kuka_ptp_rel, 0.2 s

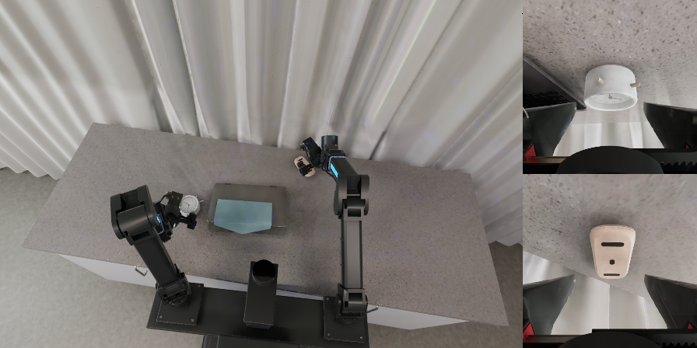R joints 4 153 117 -24 -18 -29, 597 -150 59, 44 34 -83, -62 78 -2, 84. L joints 29 111 22 37 27 31, 313 333 67, 69 -14 -71, 20 98 1, 83. Camera -129 14 1128, 52 3 -86, 9 -100 2

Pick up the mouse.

R: PTP_REL {A1 0.97, A2 5.74, A3 7.24, A4 -1.42, A5 0.50, A6 0.92}
L: GRIP(83.8)
